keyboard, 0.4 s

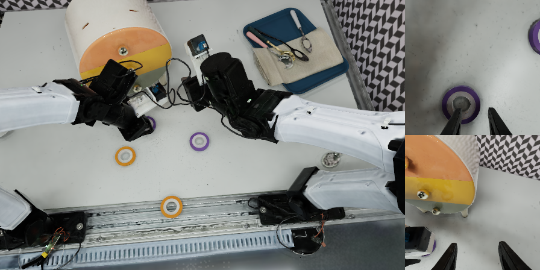R -22 547 404, -46 48 75, 85 -1 53, 52. L -156 677 341, 35 91 21, 56 -3 -82, 31. Camera 713, -1 91 42, 100 1 0

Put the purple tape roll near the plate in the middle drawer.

R> x1 L> f11 i1 x1
